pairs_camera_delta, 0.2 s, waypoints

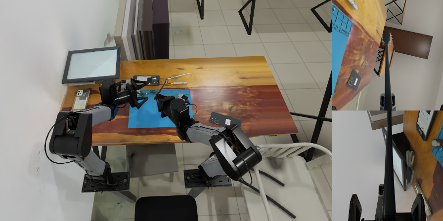R -37 -64 865, -54 -60 59, -6 72 69, 12. L -98 -95 888, 85 -32 42, 7 -72 -69, 92. Camera 890, -1 -52 -85

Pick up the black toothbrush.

R: position x=-5 y=+4 z=+0 rotation rx=+0.1 ry=-0.9 rz=-1.2 grip=-7 | L: position x=+2 y=+3 z=+0 rotation rx=-0.9 ry=+0.5 rz=+0.3
